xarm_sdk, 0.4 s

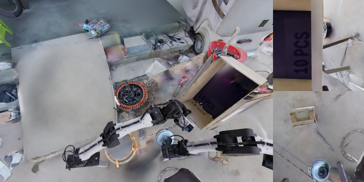R -102 -742 694, -6 -25 -97, -84 54 -9, 65. L 178 -372 777, 14 -90 -42, -25 38 -89, 6. Camera -96 -50 1529, 52 -3 -86, -9 -100 -2
right.set_servo_cartesian([-102.0, -742.0, 693.8, -174.9, -14.2, -124.1])
right.set_gripper_position(590)
left.set_servo_cartesian([178.4, -372.3, 776.6, -115.3, -9.7, -166.4])
left.set_gripper_position(52)

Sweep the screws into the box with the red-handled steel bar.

right.set_servo_cartesian([-103.0, -742.1, 692.1, -175.1, -13.9, -124.2])
right.set_gripper_position(598)
left.set_servo_cartesian([184.5, -365.7, 782.9, -115.8, -10.1, -161.8])
left.set_gripper_position(0)
